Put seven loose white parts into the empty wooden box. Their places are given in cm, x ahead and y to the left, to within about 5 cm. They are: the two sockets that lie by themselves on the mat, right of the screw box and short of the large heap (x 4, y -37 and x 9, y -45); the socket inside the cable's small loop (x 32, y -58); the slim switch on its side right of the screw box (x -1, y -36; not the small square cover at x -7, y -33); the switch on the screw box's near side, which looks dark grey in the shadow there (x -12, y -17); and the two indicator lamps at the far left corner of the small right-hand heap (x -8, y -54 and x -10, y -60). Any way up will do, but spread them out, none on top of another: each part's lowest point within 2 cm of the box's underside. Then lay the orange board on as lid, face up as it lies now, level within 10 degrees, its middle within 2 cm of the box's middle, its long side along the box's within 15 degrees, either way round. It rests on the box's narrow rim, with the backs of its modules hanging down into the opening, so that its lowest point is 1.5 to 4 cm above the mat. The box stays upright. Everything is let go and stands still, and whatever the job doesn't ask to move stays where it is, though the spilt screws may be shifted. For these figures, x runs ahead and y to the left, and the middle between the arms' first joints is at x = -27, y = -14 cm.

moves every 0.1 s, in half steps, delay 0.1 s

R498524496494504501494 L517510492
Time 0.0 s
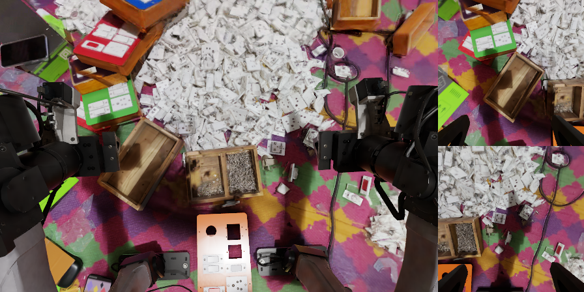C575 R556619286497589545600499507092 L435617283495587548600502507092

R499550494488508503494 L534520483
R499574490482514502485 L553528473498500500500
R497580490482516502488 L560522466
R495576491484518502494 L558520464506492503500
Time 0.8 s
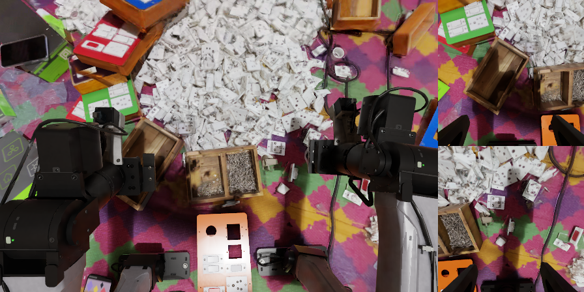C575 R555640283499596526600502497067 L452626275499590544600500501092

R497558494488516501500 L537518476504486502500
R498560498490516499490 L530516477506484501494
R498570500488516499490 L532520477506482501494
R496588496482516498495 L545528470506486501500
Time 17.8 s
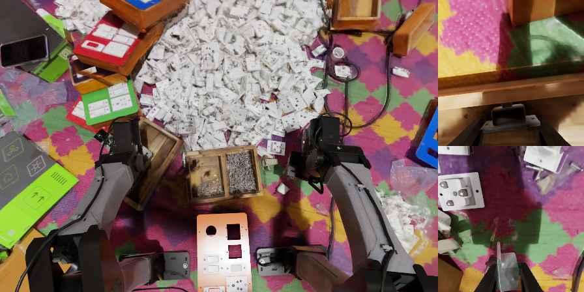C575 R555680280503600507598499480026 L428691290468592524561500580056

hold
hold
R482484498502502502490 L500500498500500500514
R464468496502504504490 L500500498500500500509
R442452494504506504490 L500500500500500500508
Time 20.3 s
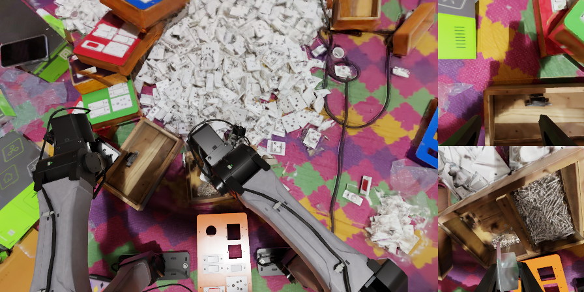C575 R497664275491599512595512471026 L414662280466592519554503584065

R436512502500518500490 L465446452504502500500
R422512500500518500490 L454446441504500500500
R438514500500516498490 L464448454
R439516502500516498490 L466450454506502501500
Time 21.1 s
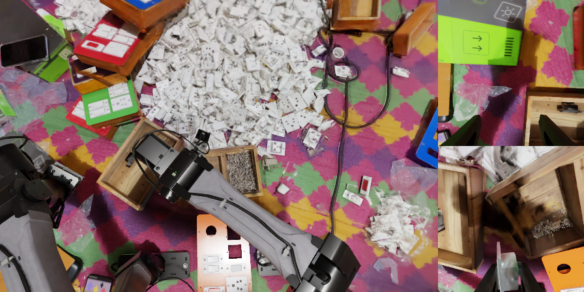C575 R473663273488598513592516465026 L398655262465593515547503588065

R436526502500516498490 L464454456508506503500
R424530500502516498490 L453452445508502503500
R440530498500514496490 L464456458508504505500
R442534498500514496490 L477460472508508505500
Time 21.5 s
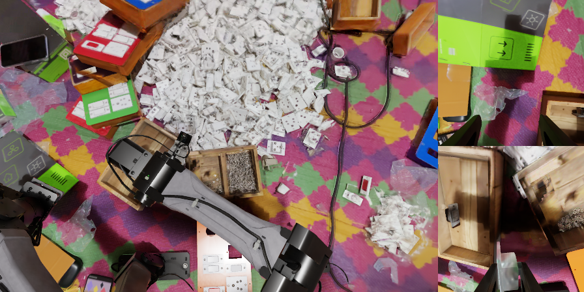C575 R461664272485598513591519463026 L390652252465593514543503590065

R438534502500516498490 L482462480508510505500
R426540501502516498490 L478460478508506505500
R446540499500514496490 L482462484508506505500
R446544497501514494490 L492468497508506503500
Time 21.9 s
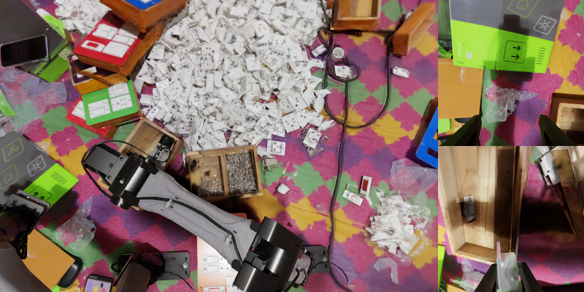C575 R449666271483597514589522460026 L386650246464592515543502590065

R442542500501514494490 L501476508506508503500
R428546501500514496490 L503478510506506503500
R452546495499512492490 L503478510506504503500
R477570488494512481490 L503478510506504503500
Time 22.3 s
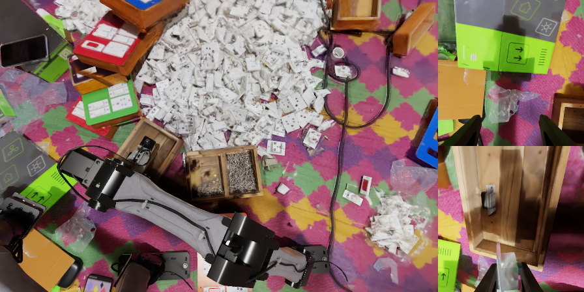C575 R435668271478596517586527458026 L385649245464592515544502590065

R493584485492512475490 L501480508506504503500
R501584490492512475490 L501484506
R515588487493510471490 L504490502
R525578486493508471490 L502494500
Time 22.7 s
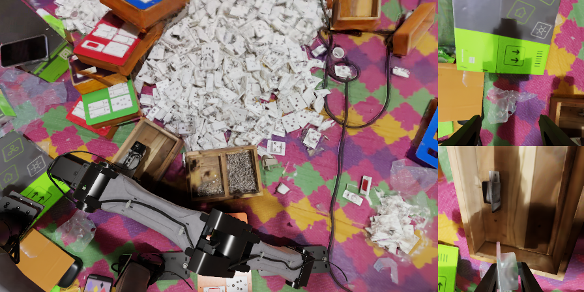C575 R429675270481597515586523455025 L385647247464592518546501589065

R527570489493508473490 L502496500
R529564491495508473490 L500494500
R529562491494506475490 L500496500
R529560489494506475490
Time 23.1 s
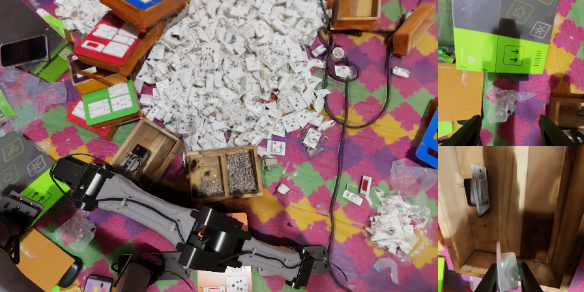C575 R429681269487598513587518453025 L385647247464592518546500589065

R529558489494506475490
R529556489494506477490
R529556489494504477490
R531554489494504477490
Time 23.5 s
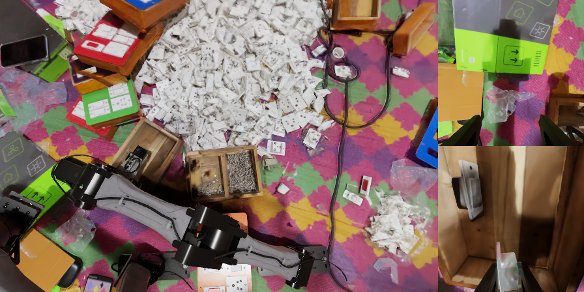C575 R429684269490599512587515453025 L385647247464591519546500589065

R531550489496504478490
R529546489496504479490
R529540491498504482490
R527538491498504482490
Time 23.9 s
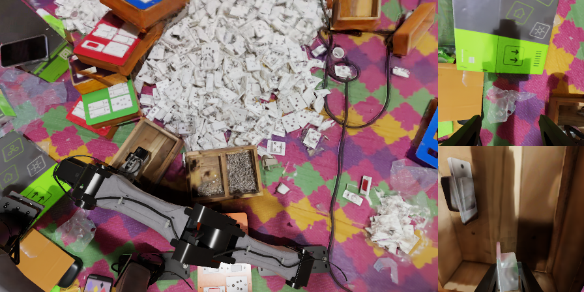C575 R430686268491599511587513453025 L385647247464591519546500589065

R529538493498504482490
R529538493498504482490
R525534492498504484490
R521524494497504488490
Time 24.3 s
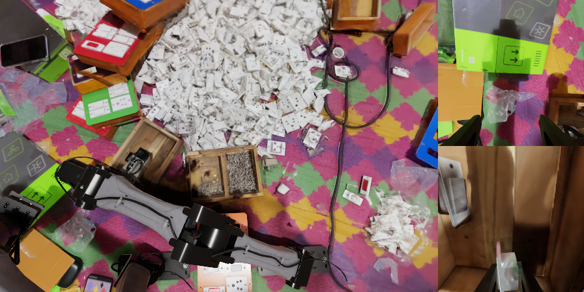C575 R431688268495599510587509452025 L385647247464591519546500589065

R512512497499502492490
R506502501
hold
hold
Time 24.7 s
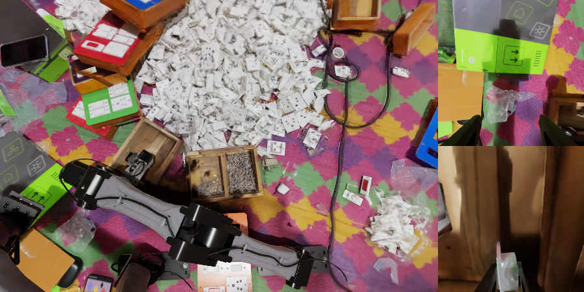C575 R433691267500600510587505451025 L385647247464591519546500589065

hold
hold
hold
hold
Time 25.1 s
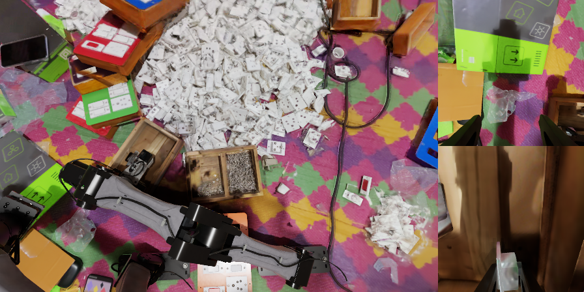C575 R433691267500600510587505451025 L385647247464591519546500589065

hold
R500500500500500502514
R498498500500500502509
R500498500500500502507
hold
